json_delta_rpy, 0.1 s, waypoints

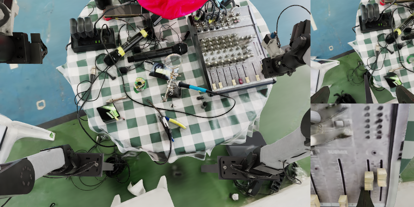R 347 -382 66, 18 8 -98, 24 -97 -3, 0. L 272 356 312, 46 0 -89, 2 -100 1, 92. Camera -13 22 803, 29 0 -96, 2 -100 0

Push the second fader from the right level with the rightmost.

{"right": {"position": {"x": 7.2, "y": -4.5, "z": 8.6}, "rotation": {"roll": -0.8, "pitch": -1.0, "yaw": -0.9}}, "left": {"position": {"x": 0.0, "y": 0.0, "z": 0.1}}}
